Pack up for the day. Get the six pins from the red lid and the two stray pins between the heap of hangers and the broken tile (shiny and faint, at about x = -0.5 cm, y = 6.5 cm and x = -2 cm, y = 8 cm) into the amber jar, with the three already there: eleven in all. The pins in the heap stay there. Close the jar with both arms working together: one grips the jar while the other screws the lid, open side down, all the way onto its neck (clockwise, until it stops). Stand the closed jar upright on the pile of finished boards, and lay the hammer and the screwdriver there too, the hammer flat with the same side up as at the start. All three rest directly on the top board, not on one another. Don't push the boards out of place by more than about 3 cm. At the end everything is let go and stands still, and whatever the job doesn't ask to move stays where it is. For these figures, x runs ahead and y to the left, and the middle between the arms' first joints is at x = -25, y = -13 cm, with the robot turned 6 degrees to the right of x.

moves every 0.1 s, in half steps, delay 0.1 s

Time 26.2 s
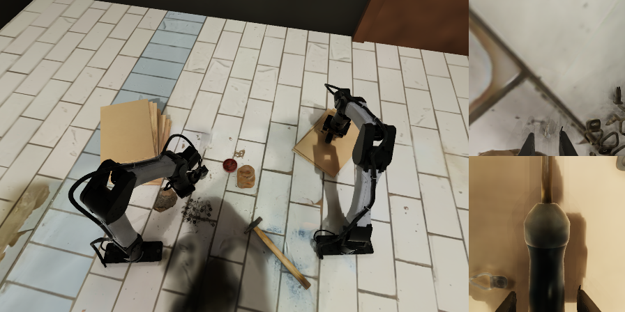C559 R614744420508599515587500451046 L452749351499600500563501422018

R487462477496494500507 L498510498498494500500
R478438463498488500507 L500508500
R453412434500476500500
R435388409506468500500
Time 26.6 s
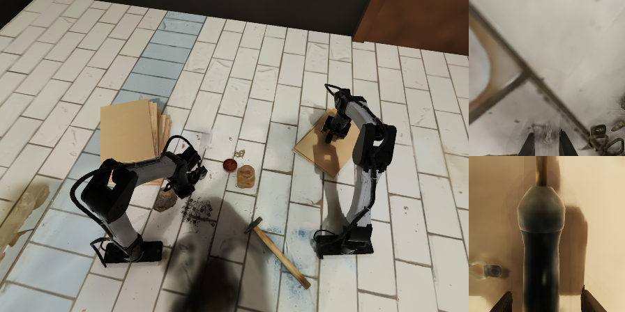C559 R613741416507599512589499454052 L451750351499600500564501423018

R410394379504458500500
R399416359502454502500
R396446344496454502500
R398462339494454502500
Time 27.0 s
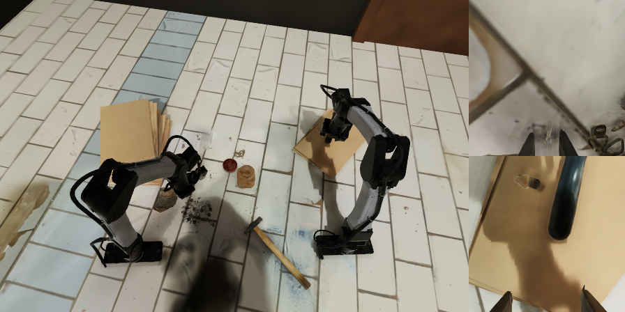C559 R601726400505598517596500472052 L451750351499600500564501423018

R400472337496454500500 L500504498500498500482
R402478337496456500500 L500504498500498500482
R404486335496458500500 L498504496498498502495
R408494337496460500500 L498504494498500502495
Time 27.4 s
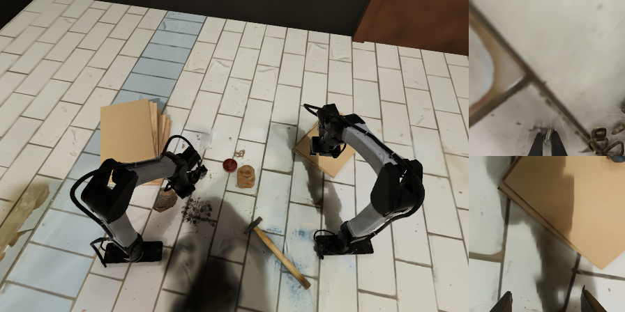C559 R581719373500598518600500502052 L452750352499600501565501424006

R410502335494462500500 L498498496498500502495
R414508337494466500500 L498492496
R418518340494468500500 L506476500500506498495
R424524342494472498500 L516460507504512494495
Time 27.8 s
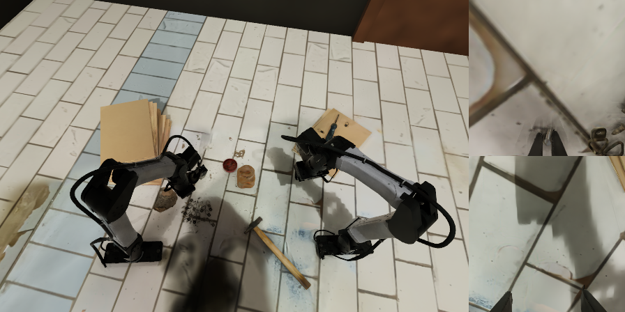C559 R565717351494598516596502528052 L452750352499600501565501424006

R430534344496474496500 L545440526511524485495
R434540350498476494500 L576418550519536473495
R437552363500478494500 L614408576526550459495
R436562375502480494500 L634410581526560453495
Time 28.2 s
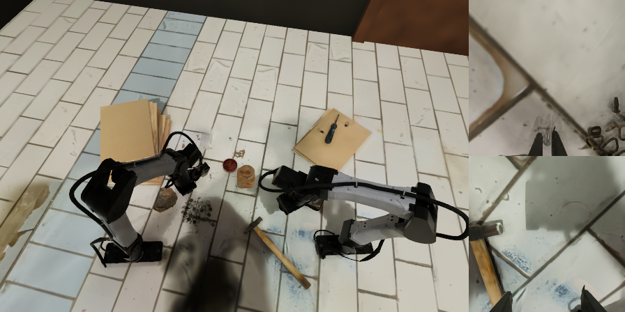C559 R547720325488599512585504552052 L456746355504600504559501419006

R451584401501486490500 L650422580523568449495
R464594424503490488500 L658438578519572449495
R484590459503496488500 L655460570513572449495
R499582480505498488500 L651468566511572446495
